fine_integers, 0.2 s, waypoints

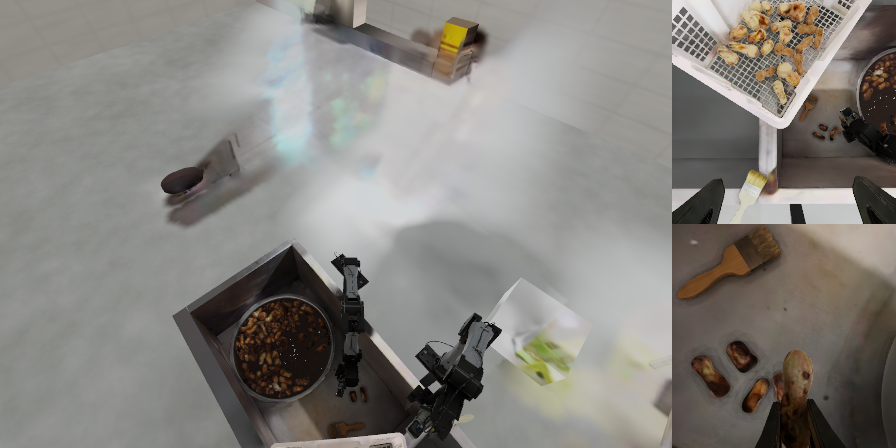R 323 51 -253, 36 14 -92, 50 -86 6, 19. L 275 345 312, 49 -1 -87, 1 -100 2, 92. Camera 532 257 1447, -37 -47 -80, -78 62 0
32279,5135,-25268,-29284,-8052,-6166,1884,27495,34455,31237,30273,235,7847,9220

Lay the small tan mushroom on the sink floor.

33610,4392,-33716,-30412,-5143,-7083,1532,27501,34448,31266,30269,218,7864,9220
